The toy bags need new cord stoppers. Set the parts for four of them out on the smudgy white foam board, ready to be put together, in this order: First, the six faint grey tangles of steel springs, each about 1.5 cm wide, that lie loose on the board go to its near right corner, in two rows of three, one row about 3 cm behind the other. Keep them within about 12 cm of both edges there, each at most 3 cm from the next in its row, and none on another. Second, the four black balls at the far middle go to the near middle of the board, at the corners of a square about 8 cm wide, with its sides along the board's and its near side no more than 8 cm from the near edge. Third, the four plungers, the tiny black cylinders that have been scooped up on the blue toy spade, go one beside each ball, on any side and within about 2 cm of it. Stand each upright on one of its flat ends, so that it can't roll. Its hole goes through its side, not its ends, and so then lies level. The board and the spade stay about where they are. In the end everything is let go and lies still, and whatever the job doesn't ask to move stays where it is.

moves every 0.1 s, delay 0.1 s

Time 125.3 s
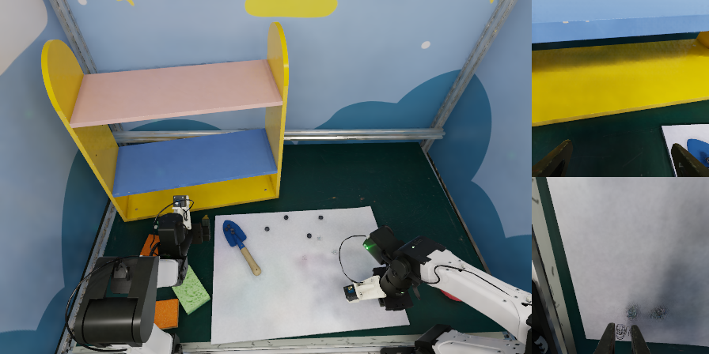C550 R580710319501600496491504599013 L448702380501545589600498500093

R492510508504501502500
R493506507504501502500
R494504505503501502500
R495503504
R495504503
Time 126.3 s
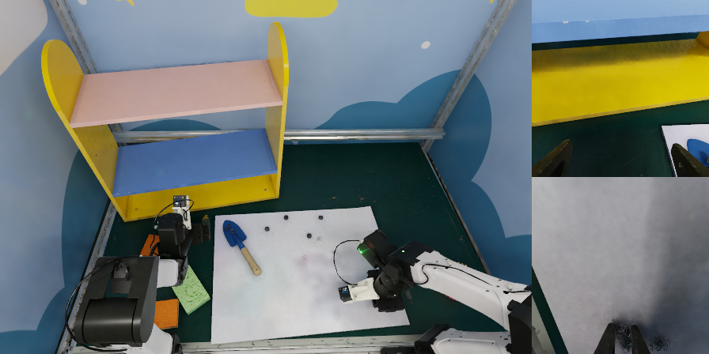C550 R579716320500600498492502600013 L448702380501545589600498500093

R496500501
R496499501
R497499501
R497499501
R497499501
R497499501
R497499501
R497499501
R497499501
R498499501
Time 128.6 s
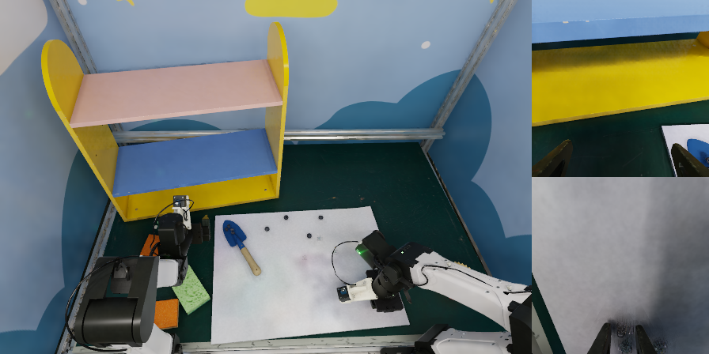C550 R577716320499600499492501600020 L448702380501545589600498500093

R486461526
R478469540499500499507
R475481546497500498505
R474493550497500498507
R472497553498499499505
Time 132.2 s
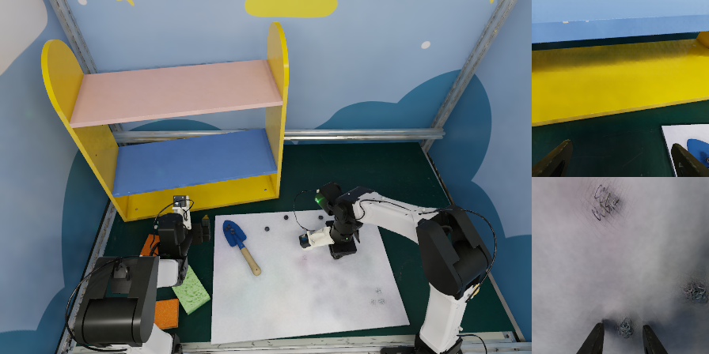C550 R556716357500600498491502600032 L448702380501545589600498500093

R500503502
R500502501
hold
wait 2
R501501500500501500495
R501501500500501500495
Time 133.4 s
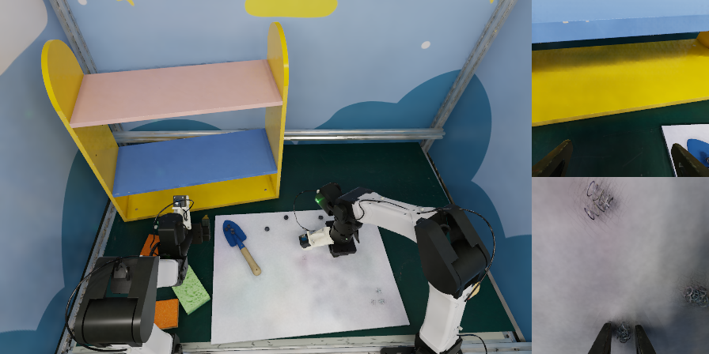C550 R556717357499600499491501600017 L448702380501545589600498500093

R500500500500500500493
R500500500500500500494
R500500500500500500495
R500500500500500500495
R500500500500500500495
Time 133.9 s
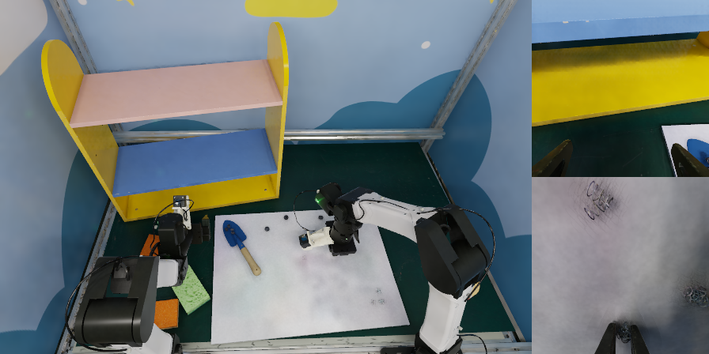C550 R556717357499600499491501600011 L448702380501545589600498500093

R500489499500500500506
R501478499
R508467486
R515456475
R524458459
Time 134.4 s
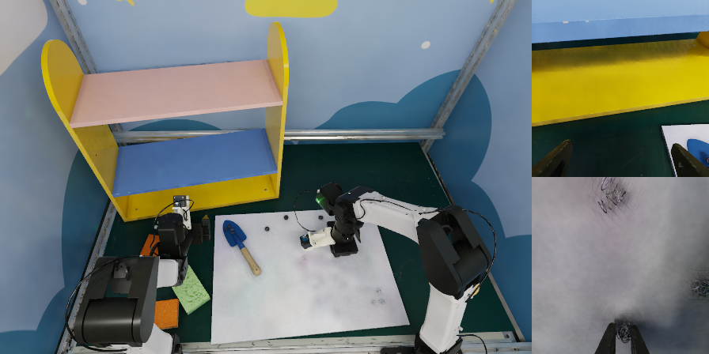C550 R558714355500600497491503600012 L448702380501545589600498500093

R532468446
R537483439
R537492440
R531500449
R526505458
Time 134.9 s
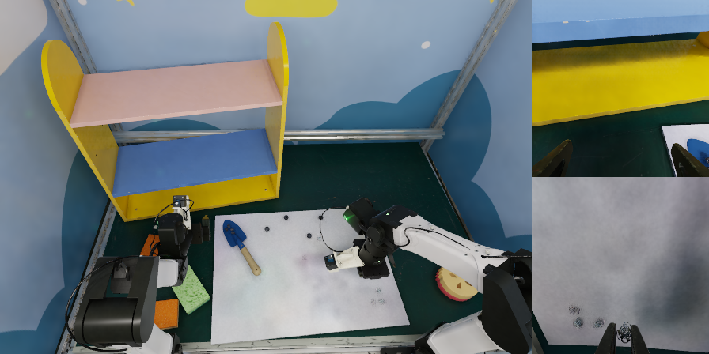C550 R571705334500600498491502600012 L448702380501545589600498500093

R515513477
R507518493
R501517504
R498515509
R497510509503500501500
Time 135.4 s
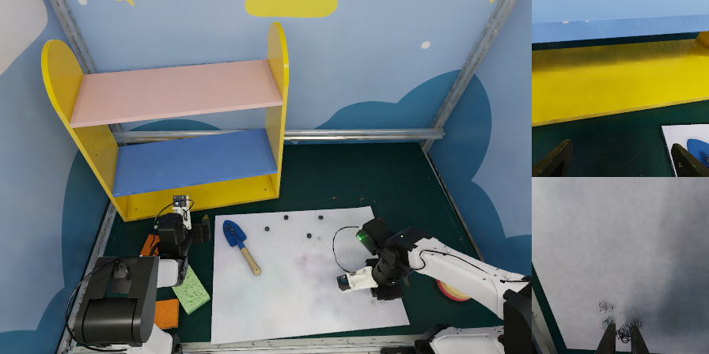C550 R578712326501600496492504600012 L448702380501545589600498500093

R497506507
R498504506
R499503504
R499504503
R500504503
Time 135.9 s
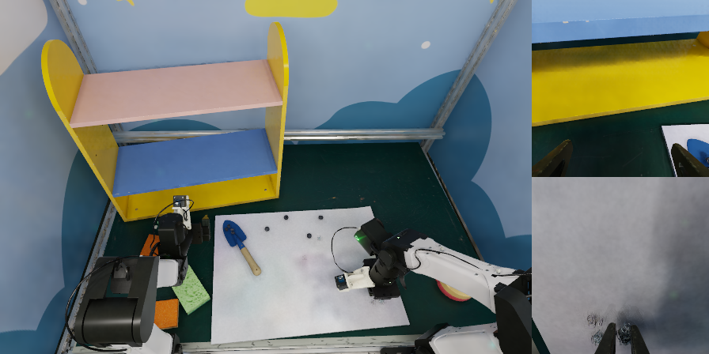C550 R577715327500600498491502600012 L448702380501545589600498500093

R500504503
R500504503
R500502503
R500501502
hold
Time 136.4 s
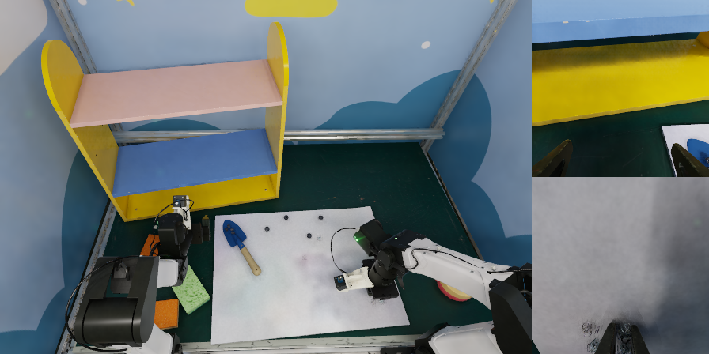C550 R577716328500600498491502600012 L448702380501545589600498500093

hold
hold
R500499501501500500514
R500499501500500500507
hold
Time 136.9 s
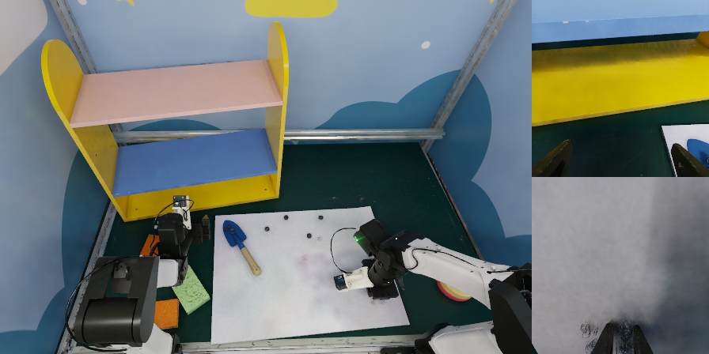C550 R577716328500600498491502600019 L448702380501545589600498500093

hold
hold
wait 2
R499488501
R498476501
R484465511501500500505
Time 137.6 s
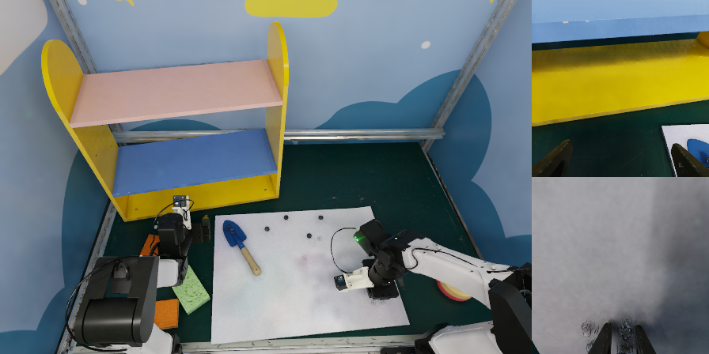C550 R577716328500600497491503600019 L448702380501545589600498500093

R470459519502500501505
R454469527501501500507
R447483528498502499505
R444494529497503498507
R443496531499504499505
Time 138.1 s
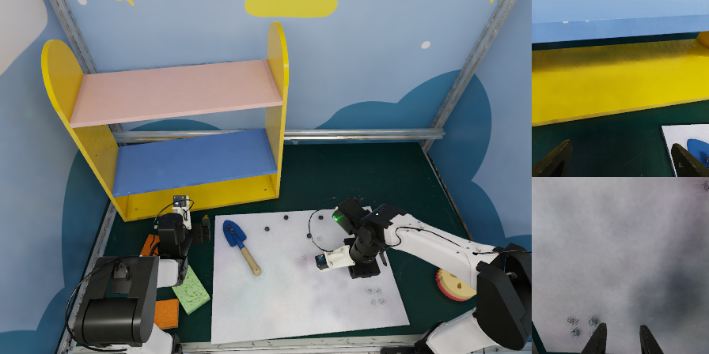C550 R561705339499600499488501599028 L448702380501545589600498500093

R442497531500504500500
R443499530501504500500
R455506522500504500500
R466512515500503499500
R480516505499503499500
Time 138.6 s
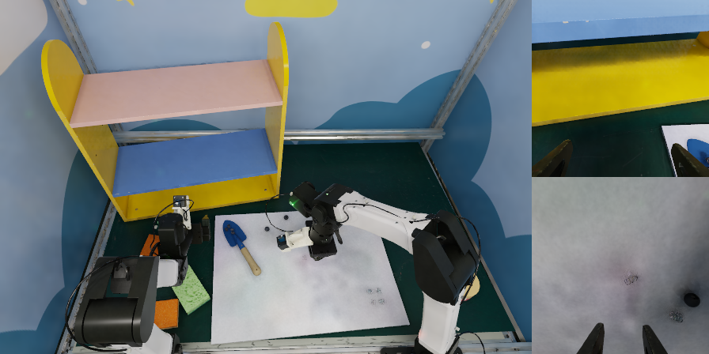C550 R539707352499600499490501599031 L448702380501545589600498500093

R486516502
R489513501
R490511502
R491508500
R493506498
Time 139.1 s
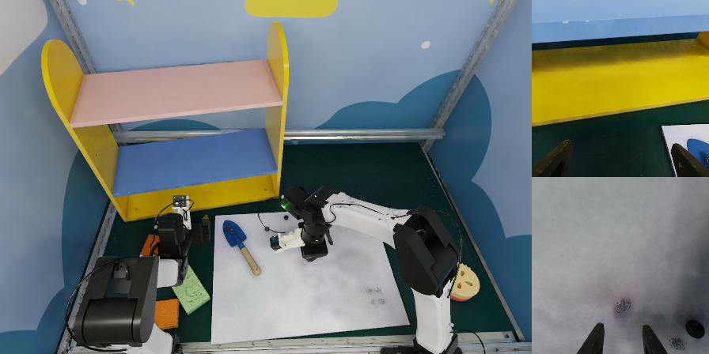C550 R536713353500600498491502600031 L448702380501545589600498500093

R495504497
R496504496
R496504496
R496504496
R497504495
R497503495
R497503495
R497503495
R496503496
R496503496
R496503496
R496505496
R495507496
R496508497
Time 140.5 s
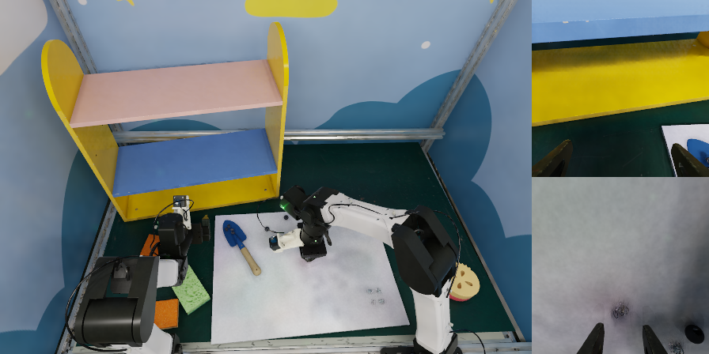C550 R535713353500600498492502600032 L448702380501545589600498500093

R497508497
R497508497
R497507498
R496507498
R496506498
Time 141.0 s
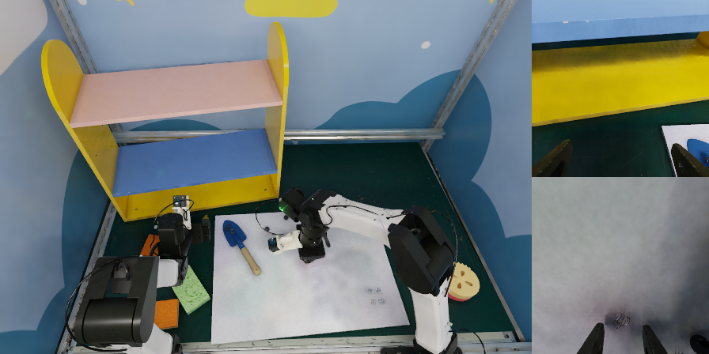C550 R535715353500600498492502600032 L448702380501545589600498500093

R497505497
R498504497
R498503497
R498502497
R498502497
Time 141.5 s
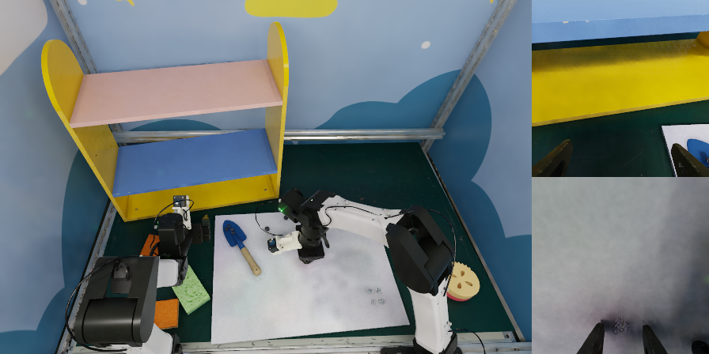C550 R535716353500600498492502600032 L448702380501545589600498500093

R498502497
R498502497
R498502497
R498502497
R499502498
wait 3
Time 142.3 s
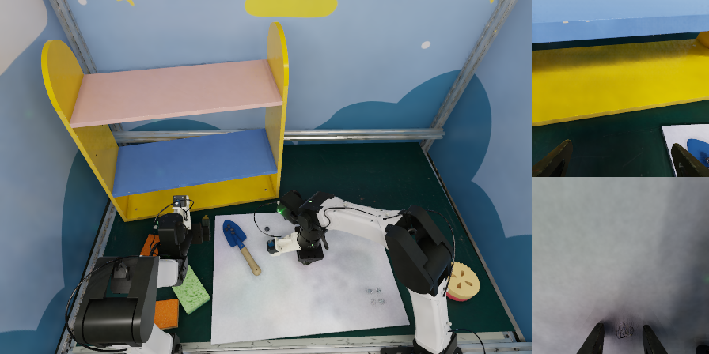C550 R534717353500600498492502600032 L448702380501545589600498500093

hold
R501500500500500500495
R501500500500500500495
R501500500500500500492
R500500500500500500492
R501500499500500500492
R501500498499500500492
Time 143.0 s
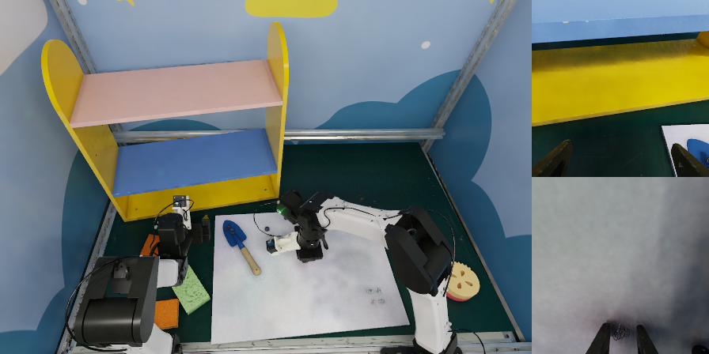C550 R534717353500600499492501600020 L448702380501545589600498500093

R501500498499500500492
R501500498499500500493
R501500498499500500494
R501500498499500500495
R501500498499500500495
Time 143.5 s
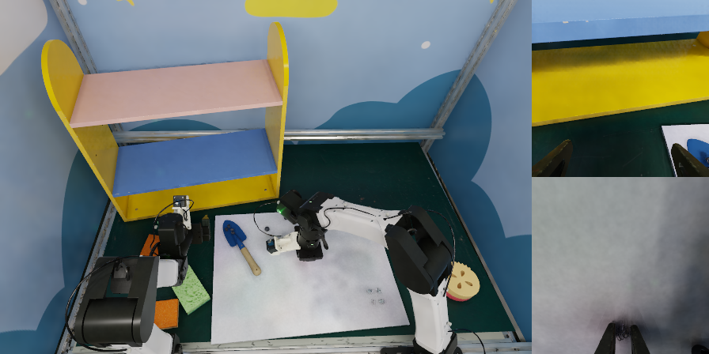C550 R534717353500600499492500600012 L448702380501545589600498500093

R501500498499500500495
R502489498499500500506
R502477497
R514466486
R524455476
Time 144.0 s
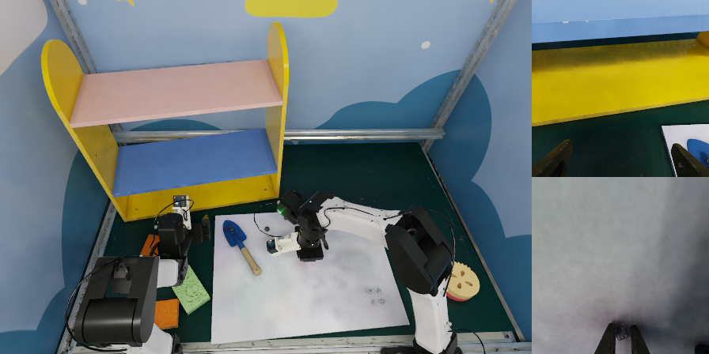C550 R535716352501600498492503600012 L448702380501545589600498500093

R536457466
R546465458503500502500
R551479455
R550487456
R548490459502499502500
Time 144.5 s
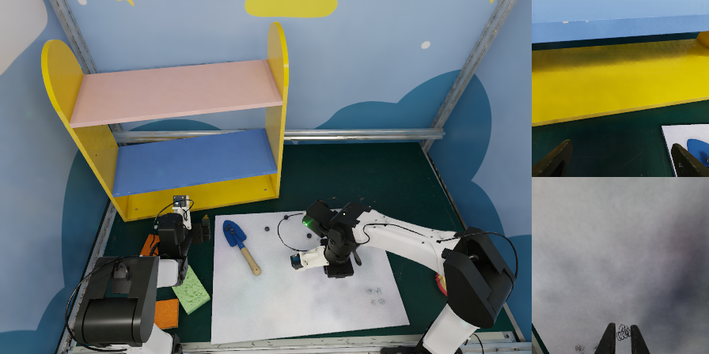C550 R551706335502600496492504600012 L448702380501545589600498500093

R548491461503499502500
R543497467503499502500
R538503470502498502500
R523512485
R511518498
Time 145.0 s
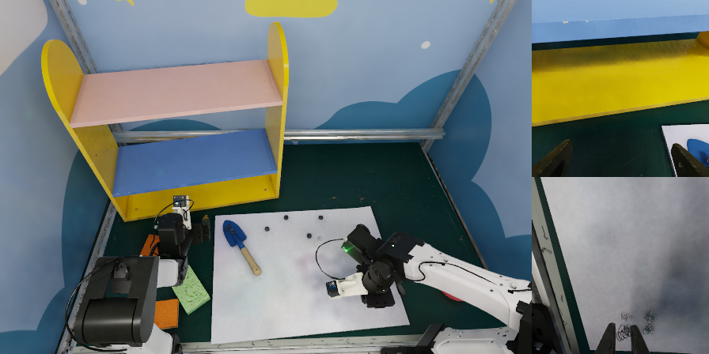C550 R570707319501600497493503600012 L448702380501545589600498500093

R500517507502498501500
R496515512504498502500
R495509512504499503500
R496505512504499503500
R496502511504499502500
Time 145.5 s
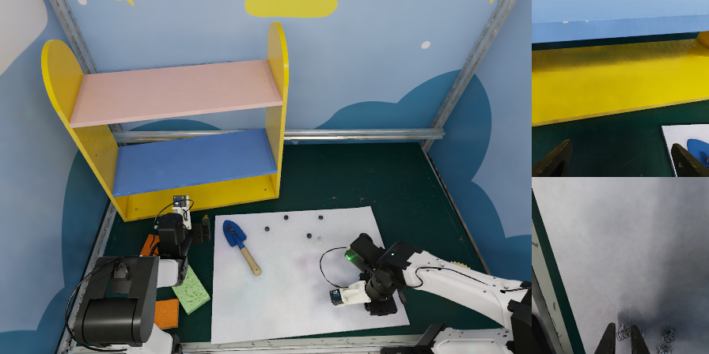C550 R573714317501600496493504600012 L448702380501545589600498500093

R497502509503499502500
R498502507503499501500
R499503507502499501500
R499503507
R498503507502499501500
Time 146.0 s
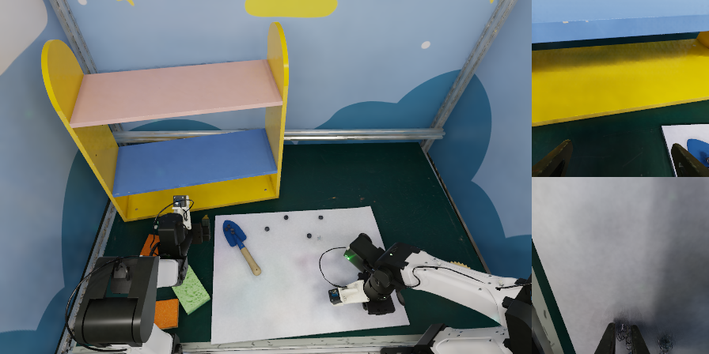C550 R572716318501600497493503600012 L448702380501545589600498500093

R498501507503499501500
R499499507503499501500
R499498506503499501500
R499498506
R499498506
R500498506
R500498506
R500498505
R500498505
R500498505
R500498506
R500498506
R500498506
R500498506
R499498506
R499498506
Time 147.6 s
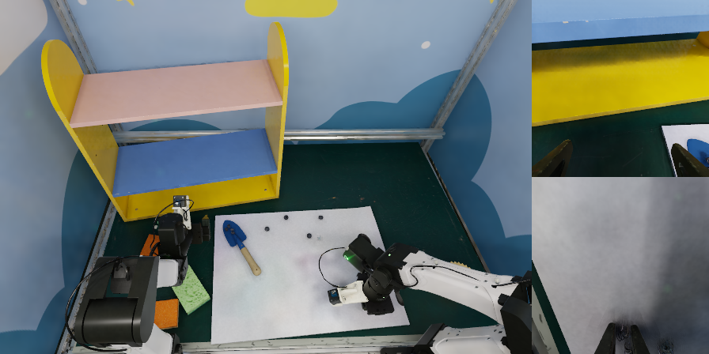C550 R572717319501600497492503600012 L448702380501545589600498500093

R499498506
R499498506
R499498506
R499498506
R499498506
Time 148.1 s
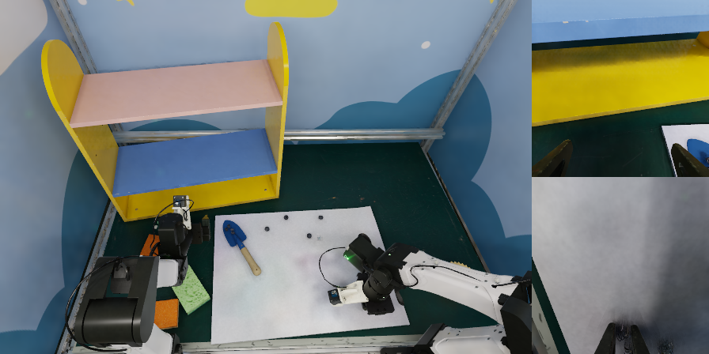C550 R572717319500600497492504600012 L448702380501545589600498500093

R499498506
R499498502
hold
hold
hold
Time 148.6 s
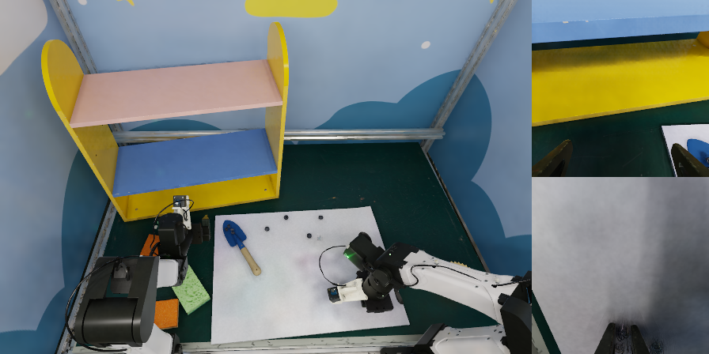C550 R572717321500600499492500600012 L448702380501545589600498500093

hold
hold
hold
hold
hold
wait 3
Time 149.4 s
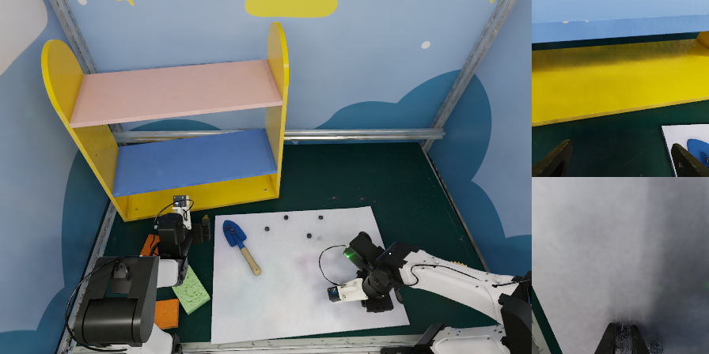C550 R572716321500600499492501600012 L448702380501545589600498500093

hold
hold
R500500500500500501514
R499500500500500501507
hold
hold
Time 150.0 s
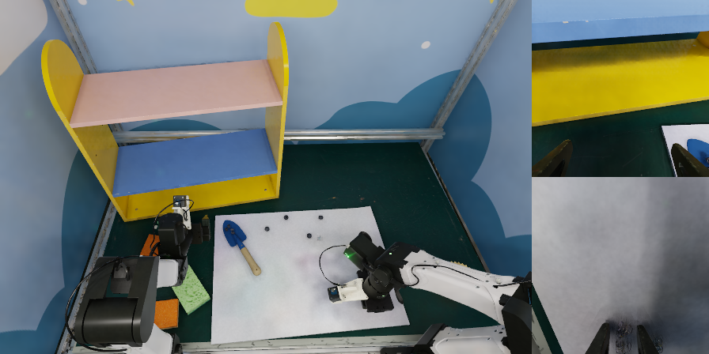C550 R572716321500600499492501600021 L448702380501545589600498500093

hold
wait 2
R499490500
R499480501499501500500
R493469513500504500500
R488465524499507499500
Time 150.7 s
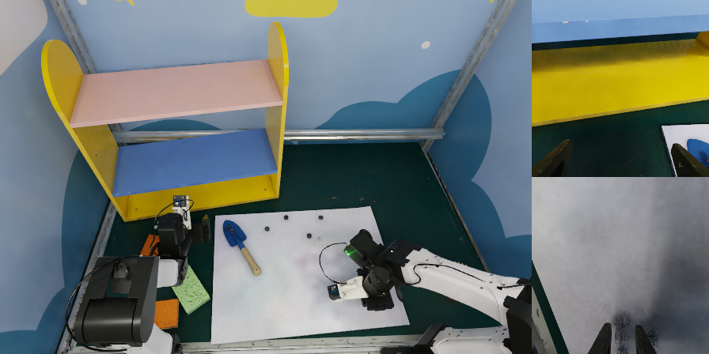C550 R571712322499600500492500600019 L448702380501545589600498500093

R483474537498509498507
R480487544496511497507
R478498548496512497508
R476502551497513498505
R475502553498513499505
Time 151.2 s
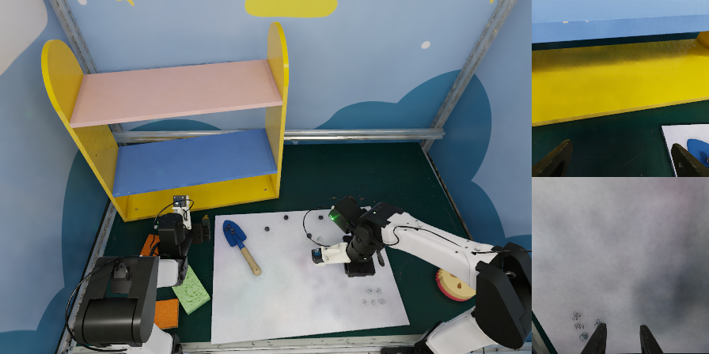C550 R560703340499600501502499600028 L448702380501545589600498500093

R474502554498513499500
R476506551498511499500
R478510547497510498500
R486517532497507498500
R492523522496505498500
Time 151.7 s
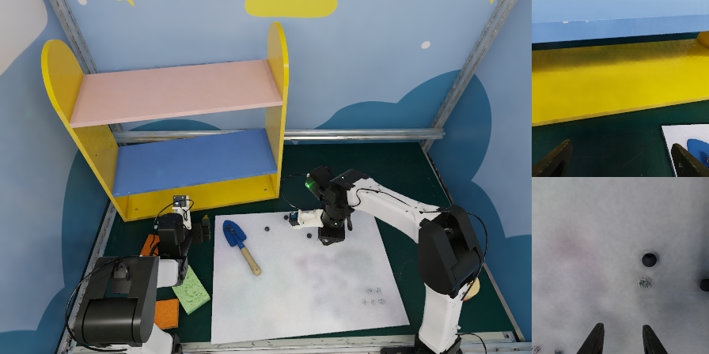C550 R547704363498600502514499599032 L448702380501545589600498500093

R499525509496503498500
R501524507498502499500
R501521505
R500520504
R501519501
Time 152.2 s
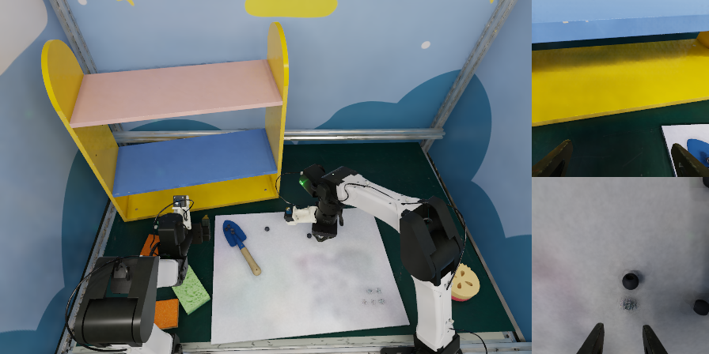C550 R546709368499600500516500599032 L448702380501545589600498500093

R503518499497501498500
R503515498497502498500
R503513497497501498500
R503511498
R503511498
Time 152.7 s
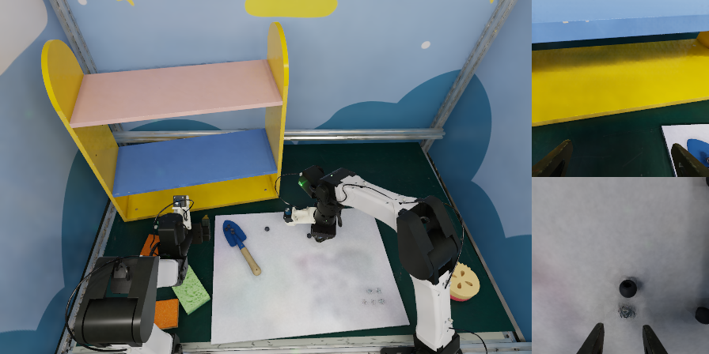C550 R545711368499600500516500599032 L448702380501545589600498500093

R503511498
R503511498
R503511498
R503511498
R503511498
R503511498
R503509498
R502506499
R502503499
R501502499
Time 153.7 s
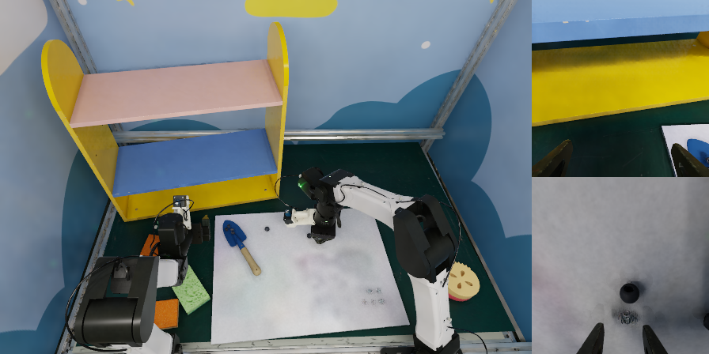C550 R546713368500600498516502599032 L448702380501545589600498500093

R501502499
R501502499
R501502499
R501502499
R501502498
R501502499
R501502499
R501502498
R501504499
R502506500
R502507501
R502508501
R502508501
R502507500
R502506500
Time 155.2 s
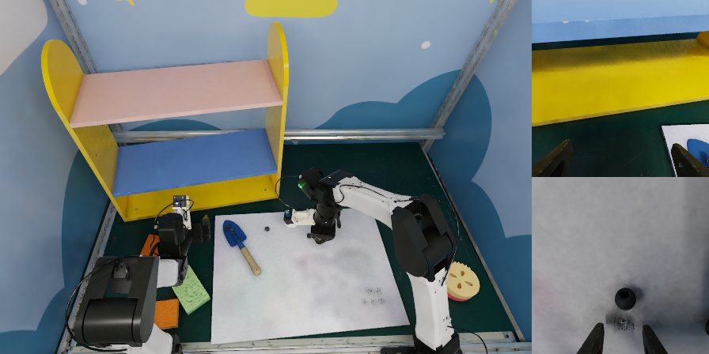C550 R546715369500600498517502599032 L448702380501545589600498500093

R502506500
R501505500
R501504500
R501503499
R501502499
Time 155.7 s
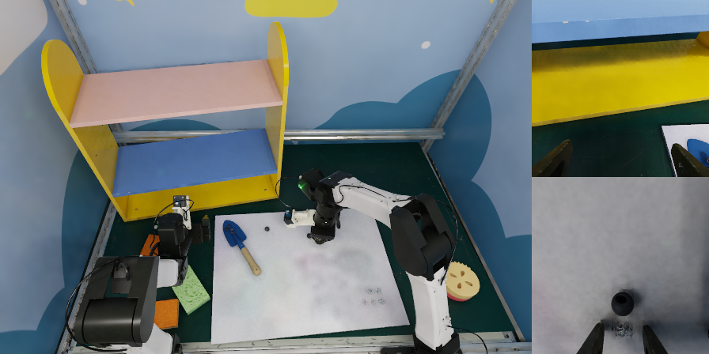C550 R546716369500600498517502598032 L448702380501545589600498500093

R501502499
R501502499
R501502499
R501502499
R501502499
R501502499
R501502499
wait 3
R501500500500500500495
R501500500500500500495
R500500499500500500492
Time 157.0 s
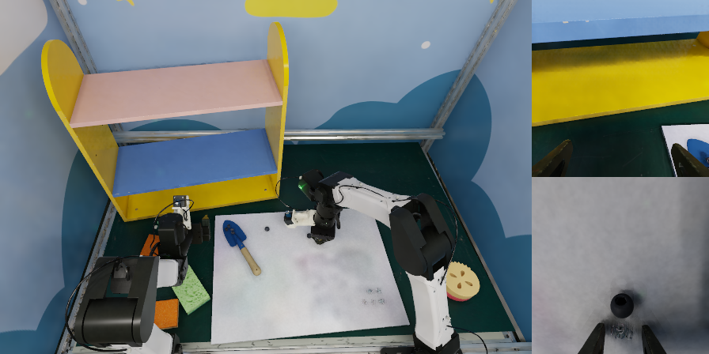C550 R547717369500600498518502598029 L448702380501545589600498500093

R500500498500500500492
R500500498500500500492
R500500497499500500492
R500500495499500499492
R500500495499499499493
